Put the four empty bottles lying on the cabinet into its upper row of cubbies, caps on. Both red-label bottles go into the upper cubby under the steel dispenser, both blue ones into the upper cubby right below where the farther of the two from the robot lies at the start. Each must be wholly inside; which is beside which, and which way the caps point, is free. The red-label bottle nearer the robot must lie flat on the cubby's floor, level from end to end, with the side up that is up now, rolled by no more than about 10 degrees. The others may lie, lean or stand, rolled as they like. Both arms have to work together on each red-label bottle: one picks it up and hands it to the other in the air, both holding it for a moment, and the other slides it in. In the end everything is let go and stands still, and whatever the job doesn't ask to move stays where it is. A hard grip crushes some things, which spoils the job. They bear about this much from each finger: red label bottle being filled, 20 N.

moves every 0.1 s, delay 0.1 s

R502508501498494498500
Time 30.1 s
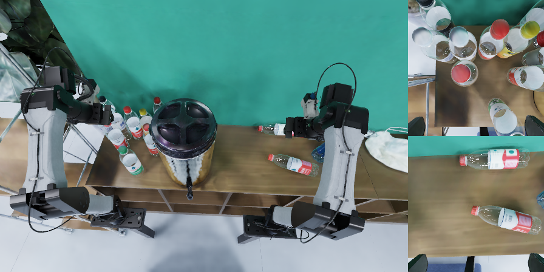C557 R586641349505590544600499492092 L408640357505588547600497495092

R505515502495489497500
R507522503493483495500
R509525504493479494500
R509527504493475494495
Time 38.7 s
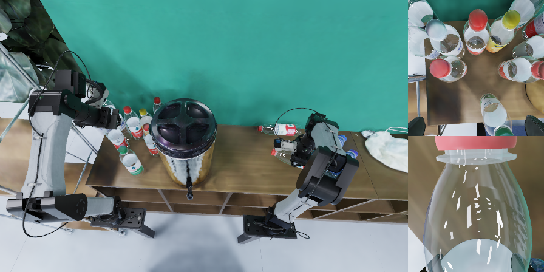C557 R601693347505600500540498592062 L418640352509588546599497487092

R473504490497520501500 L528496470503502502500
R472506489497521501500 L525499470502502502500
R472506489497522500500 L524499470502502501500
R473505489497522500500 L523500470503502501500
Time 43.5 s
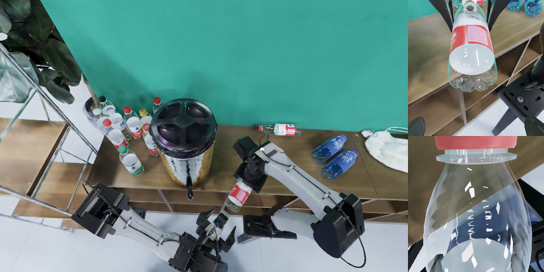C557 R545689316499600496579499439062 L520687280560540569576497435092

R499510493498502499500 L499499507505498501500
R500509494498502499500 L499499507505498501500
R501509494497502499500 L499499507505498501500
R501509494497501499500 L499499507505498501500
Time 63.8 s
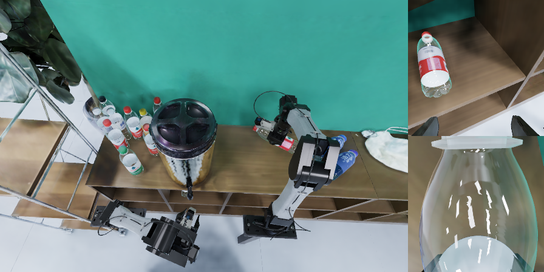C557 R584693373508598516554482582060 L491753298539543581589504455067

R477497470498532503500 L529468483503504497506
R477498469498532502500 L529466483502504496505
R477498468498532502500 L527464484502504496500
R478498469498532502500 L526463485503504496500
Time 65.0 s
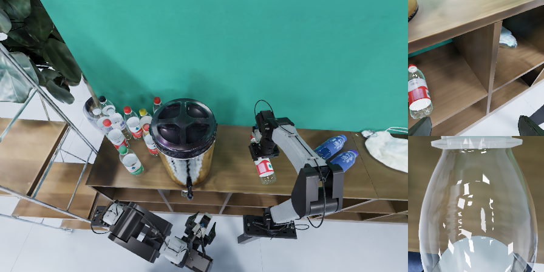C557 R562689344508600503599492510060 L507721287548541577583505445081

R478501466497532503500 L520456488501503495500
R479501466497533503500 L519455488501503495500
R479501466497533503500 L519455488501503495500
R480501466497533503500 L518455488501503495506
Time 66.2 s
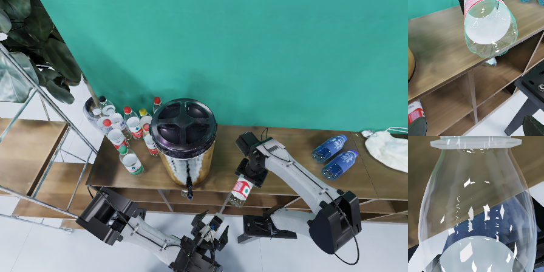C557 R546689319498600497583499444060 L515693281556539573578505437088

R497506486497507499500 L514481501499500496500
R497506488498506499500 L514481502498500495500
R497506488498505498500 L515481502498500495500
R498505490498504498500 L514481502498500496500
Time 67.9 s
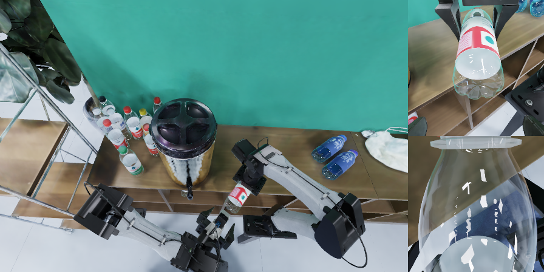C557 R545691314498600494578498437060 L520687282559538572577502436088

L514506515
L518510522
L516516524503502507500
L515520522504503510500
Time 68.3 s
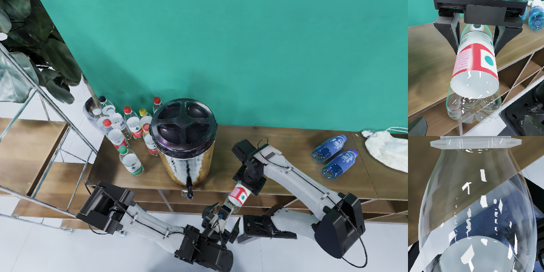C557 R545691314498600494578498437060 L527684288560535572579491439088

L513524519504504512500
L511525513504504511500
L510522509504504510495
L509519507503503509495
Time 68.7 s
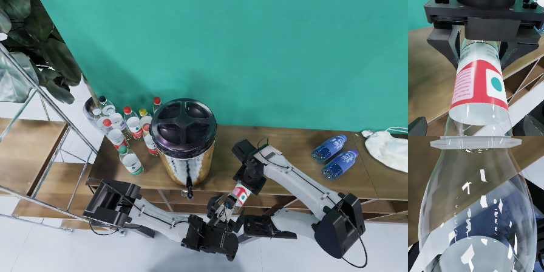C557 R545691314499600495578498437060 L530685295559536572579494438088

L509518507503503508495
L508517506502503507500
L507518505502502507500
L507519505502502507500
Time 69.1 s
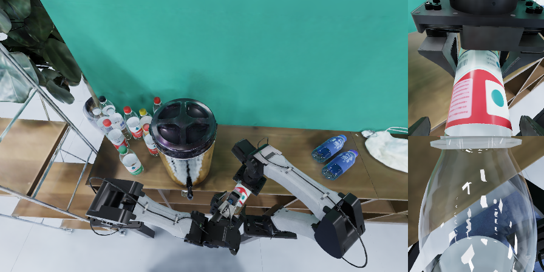C557 R545691314499600495578497437060 L533685298559536572578495438083

L507519505502502506500
L506519504502502506500
L503519502502502507495
L502518499502502507495
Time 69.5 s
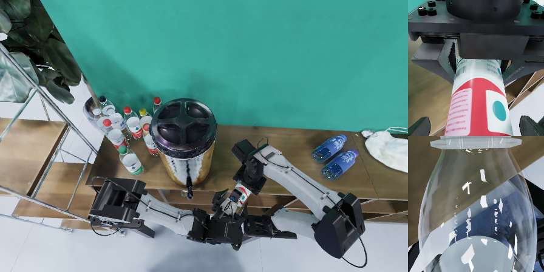C557 R545692314499600494578497437060 L534686300560536572578496438080

L502518498502502506493
L501518499502502506493
L501518499502502506493
L500515499501501505494
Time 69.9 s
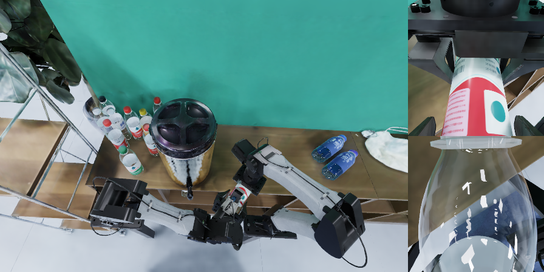C557 R545692314499600494578497437060 L535687300559537571577497437072

L500509499501501503500
L500504500
hold
hold
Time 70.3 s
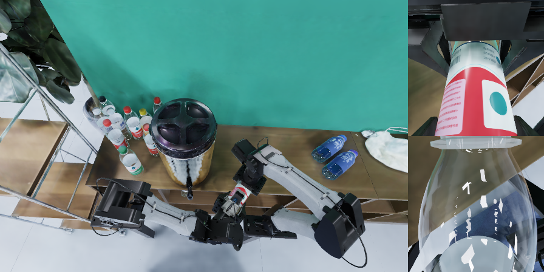C557 R545692314499600494578497437060 L535690299559538571577500436068

hold
L499501500500500500495
L499501500500500500495
L499501500500500501493
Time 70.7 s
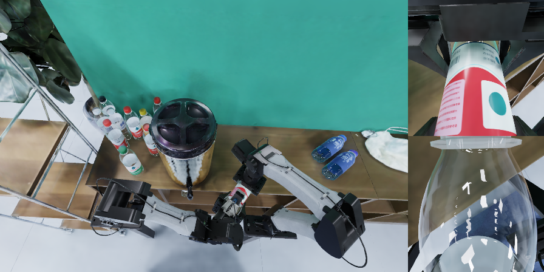C557 R545692314499600494578497437060 L535690299559538571577500436063

L498502500500500501494
hold
hold
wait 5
R500499500500500500523 L499501500500500500495
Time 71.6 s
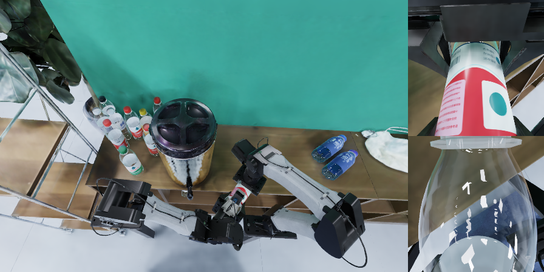C557 R545692314499600495578497437060 L535690299559538571577500436060

R500499500500500500523 L499501500500500500506
R500499500500500500512
hold
hold
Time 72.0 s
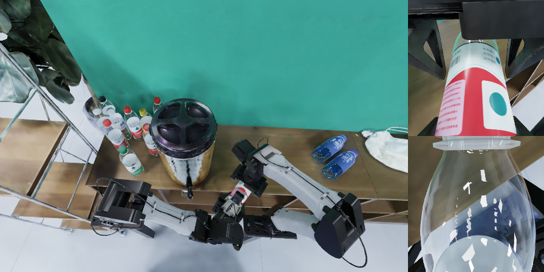C557 R545692314499600495578497437082 L535690299559538571577501436060

hold
R504486505
R508473511501500499500
R507468516
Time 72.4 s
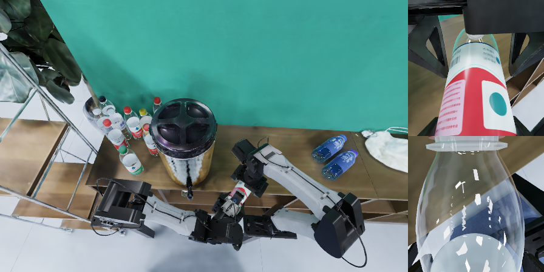C557 R546690314500600493577495437082 L534691299559539571577501436060

R512472521506499500500 L492501489
R520477521506499497500 L483504478
R527484521507499495500 L476507471499500500500
R530489522508499494500 L474505469
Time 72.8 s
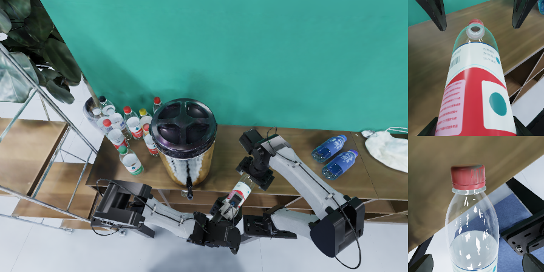C557 R551682320501600497575497434082 L530695294558542570575505434060

R534495520508498493500 L474503473499498495500
R535497520509498492500 L474502476499498493500
R536500519510498492500 L474504479499498493500
R537502516509498491500 L474505480499498493500
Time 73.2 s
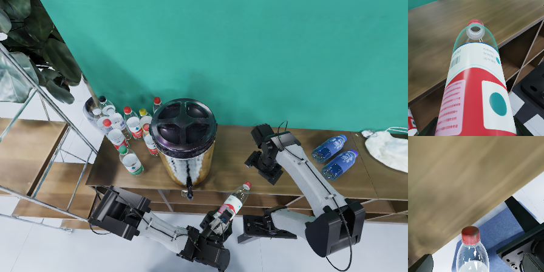C557 R561682327507600504573498431082 L521702284559543568573505432060

R538504512508499491500 L475508481499498494500
R538503511507499491500 L475511482500499494500
R539503509507499490500 L476517484500498494500
R538503509507499490500 L476523487500498496500
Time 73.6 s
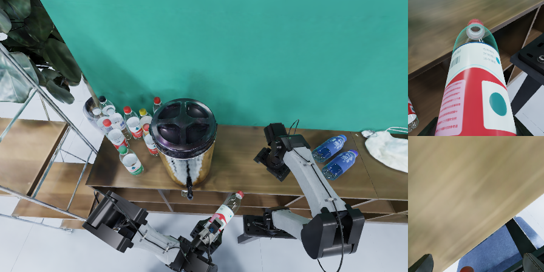C557 R573683332514598513570499429082 L513708277562543566572502431060

R538503508507499490500 L478529490500497497500
R538503507506499490500 L478531493500497498500
R539503506506499489500 L480533497500496497500
R538503505505499489500 L482534501501495498500
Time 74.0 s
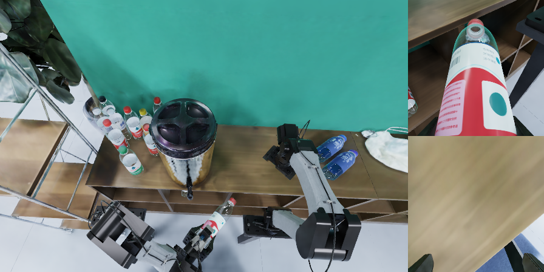C557 R583685336521596520568500427082 L507718273561544566573502431060

R538503504505499489500 L484535506501493498500
R538504504505500489500 L487534509500492497500
R538504503505500489500 L491532512500491496500
R537503501504500490500 L495531513500491496500
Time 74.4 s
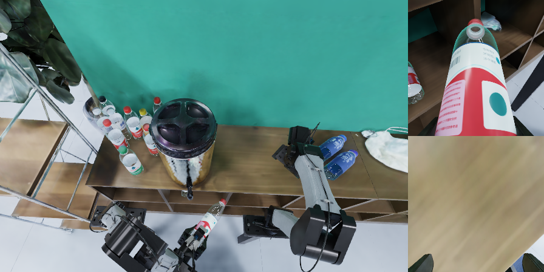C557 R595687339530591527566501425082 L500732276555546569577505436060

R537503501504500490500 L502529516500489495500
R536503501504500490500 L508528519501488495500
R535504500504500490500 L514527523501487494500
R535505499503500490500 L515526525502487495500
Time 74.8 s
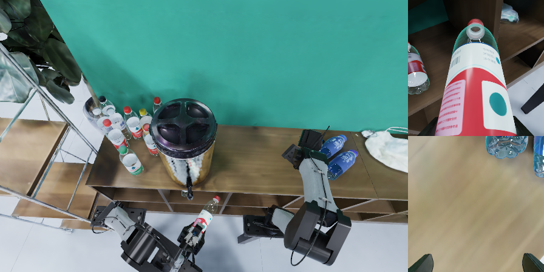C557 R609687342541584535563502422082 L498745282546546576584506446060

R535506498502500491500 L517524527503487495500
R535507497502500491500 L518523527503488495500
R533507497503500491500 L517522529504488495500
R532508497503499492500 L516522530505489496500
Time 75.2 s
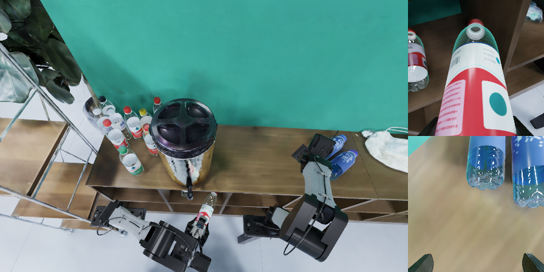C557 R622687343553575540560501420082 L502756291535546582591505458060

R531509497502499493500 L515522531505489496500
R531509497502499493500 L514521531505489497500
R530508496503499492500 L514521532505489496500
R530508496504499492500 L513520533505490496500
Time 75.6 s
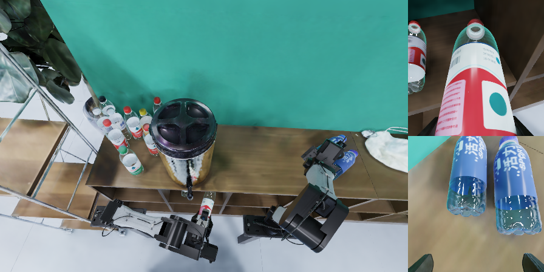C557 R635688343562566543557500418082 L506765301525544586595503470060

R530509495504499493500 L511520534506490497500
R530509494503498493500 L510520535506490498500
R517508495501497496500 L509511523505493498500
R514508496501497497500 L507508522505495499500
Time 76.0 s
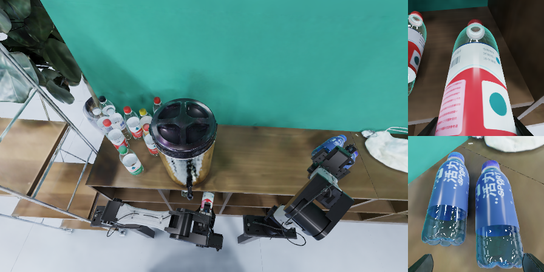C557 R645688341569557545554500416082 L508773310517542589598501481060

R515506497502497496500 L507507521505496499500
R517506496502498496500 L506509522505496499500
R509507497501498498500 L504506518505497500500
R506509498501497498500 L504504516505498501500
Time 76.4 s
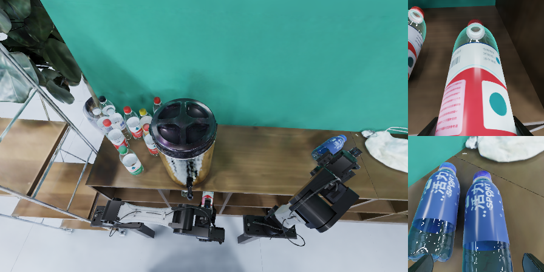C557 R651689340572552546554500416082 L509778317512541590599500486060

R506511497501498498500 L505502513505499501500
R506513496500498498500 L505501514505499501500
R505513496 L504501514505499501500
R504511497500498499500 L504501513505500501500
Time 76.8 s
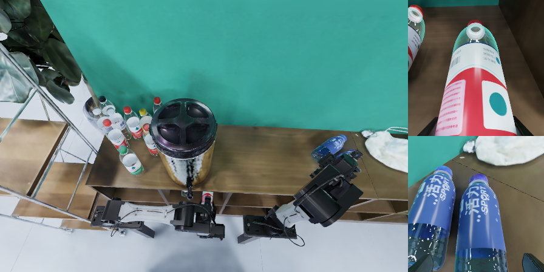C557 R654691340574548547554500416082 L510779320512541591599499488060

R504510497 L503501512504500501500
R504510497500498499500 L502501512504500502500
R503508497 L501501511504499503500
R501507498 L500501508503499503500
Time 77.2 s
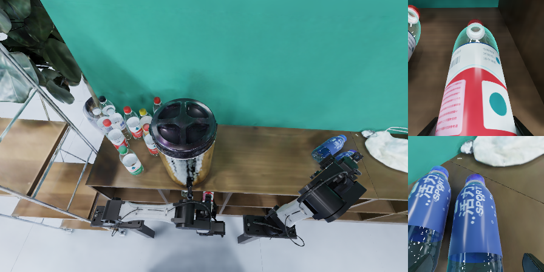C557 R656693339574546548554500416082 L511780323512539591599498488060

R499505499 L500501505503500502500
R499503499 L500500504503500502500
R499503499 L500500504503500502500
R499503499 L499500504502499502500
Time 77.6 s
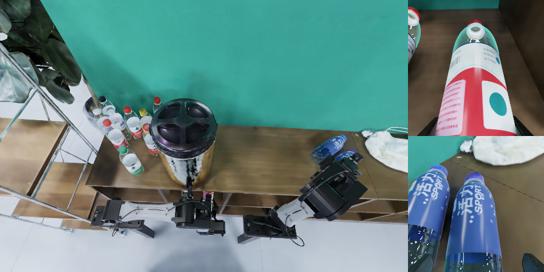C557 R656694339574547548555500416082 L511780323512539591599499487060

R499503499 L500500503
R499502500 L501499502
hold
hold
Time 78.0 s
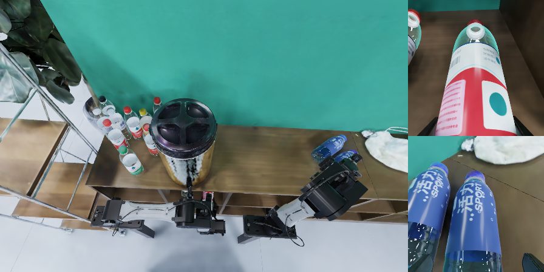C557 R656694339573547549556500417082 L511780324511538592599500488060

hold
L500499500501500500532
L500499500501500499532
L500500500500500499516
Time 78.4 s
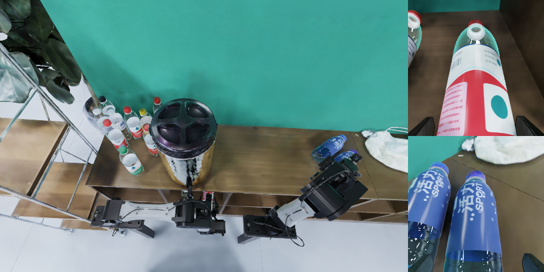C557 R656694339573547549556500417082 L511780324511537592599501488090

hold
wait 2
L498501487499503500500
L497501474499505500500
R503512505501501500500 L495502465498507501500
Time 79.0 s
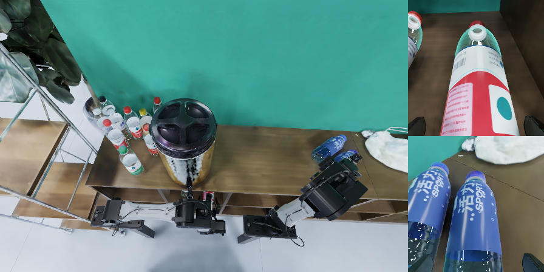C557 R656694339573547549556500417082 L510780324511537592599501488091

R505524510 L496502457497509500500
R501539507 L496501457497509499500
R498542503 L496500458496508499500
R497527501499502502491 L498499471496505498479
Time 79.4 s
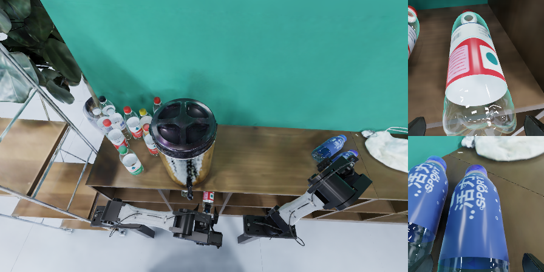C557 R658704341574545550556500417082 L508781310520538590597504477091

R497514501499502502491 L500499483496502497479
R499500502 L501498493496500498489
R500498502 L501498495497500499500
R500499502 L501498496497500500500
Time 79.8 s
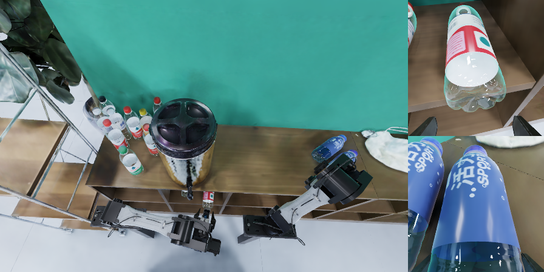C557 R657707340574547549555499417074 L508781306523538590597501475070

R500499502 L501498496
R500499502501501500491 L502497496497500499460
R500499501501501500491 L504496497498500499460
R500500501501500500495 L506495497499500498478
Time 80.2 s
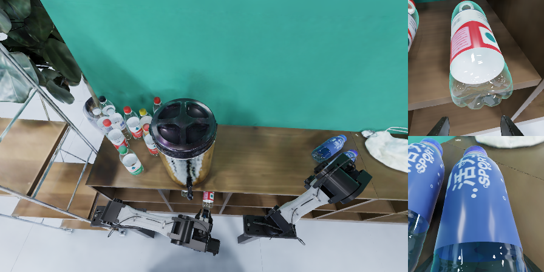C557 R657707341574547548555500416069 L507782306522540589597503475031

L507494497499501498495
L506495498
R500500501500500500506 L503497499
hold
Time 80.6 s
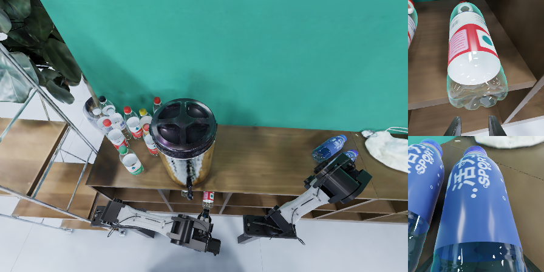C557 R657707341574546548554500416069 L508781306522540589597500475027

hold
L501500508502499500500
L502500517503497500500
R500488500 L502500524505495500500
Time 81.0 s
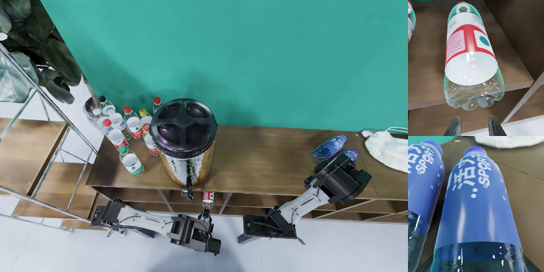C557 R657707341574546548554500416069 L509781306523540588597500475027

R501477500 L501500531507494500500
R501461501 L502501531508494499500
R505447503502500497500 L498503529508495501500
R509443506504500494500 L494506524508496503500
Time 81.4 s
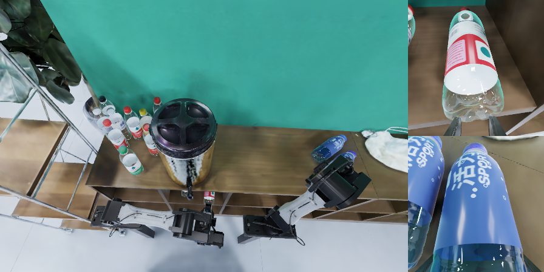C557 R655706339571553546554500416069 L512779313519538591598496480027

R511451508505500492500 L490509525508495505500
R509468506504500494500 L489510527508495505500
R506480504503500496500 L489510526507495504500
R506481503503500496500 L488509523507495504500
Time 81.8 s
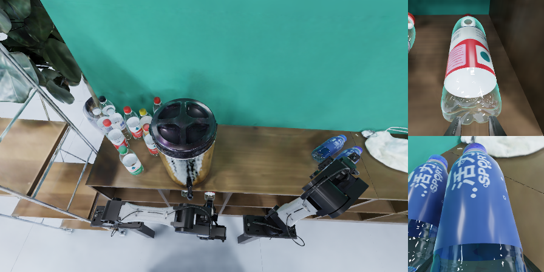C557 R656697340572551547555500416069 L513778321515533593599497485027

R506481503503500496500 L488510515506497504500
R506481503503500496500 L489510509505498504500
R506482503503500496500 L487508495502502505500
R505487502502500497500 L486506482499505504500
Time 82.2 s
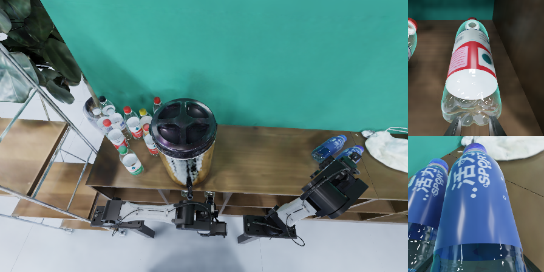C557 R657694341574548548555500416069 L514778323514532594599497486027

R502494501 L483501474496508505505
L490494467494510502505
L502490478495507499500
L506486483495505497515
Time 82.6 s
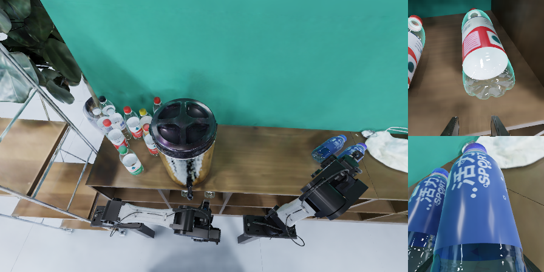C557 R657693341574547548555500416069 L508778316519536591597504478031

L502486486495505499515
L498487486495506501507
L500491487496506501500
L500492490497505502514
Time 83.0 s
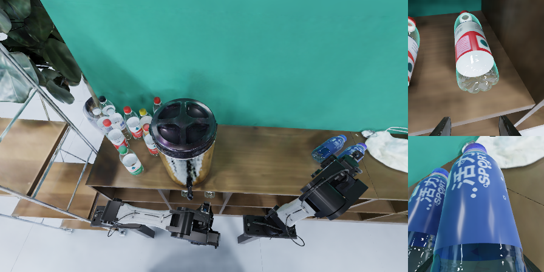C557 R657693341574547548555500416069 L508772311526540588596500472045

L499494492498504502514
L499493493498504501507
L500493493498504501500
L500493493499503501500
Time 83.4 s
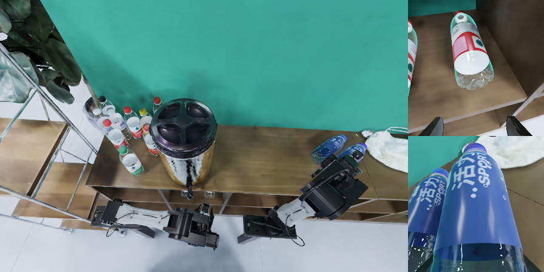C557 R657693341574547548555500416069 L508770309529542586595500468059

L501494493499503501500
L501494494499503501500
L500496496
L501498497
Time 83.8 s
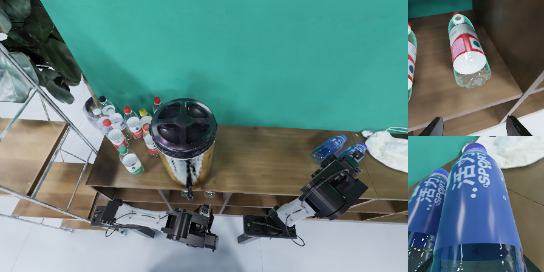C557 R657693341574547548555500416069 L507768307530543585594501466059

L501500498
L501500498
L501500498
hold
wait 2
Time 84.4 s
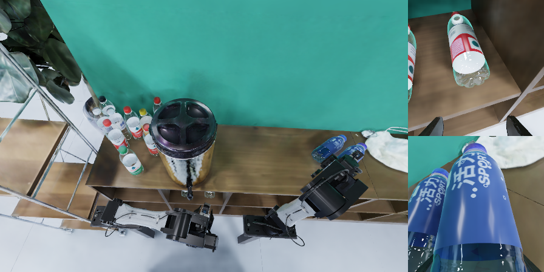C557 R657693341574547548555500416068 L508768307531543585594502465059

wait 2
R504501487
R508503474499501500500
R509505463
R506510460497500500500
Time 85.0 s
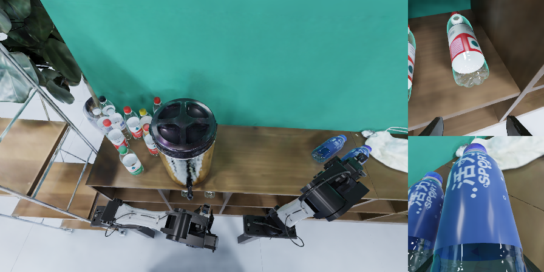C557 R661691335576545546551501414068 L508768307531543585594501465059

R501515460496499501500
R499516461496498502500
R498515461497497501500
R497514461497497501500
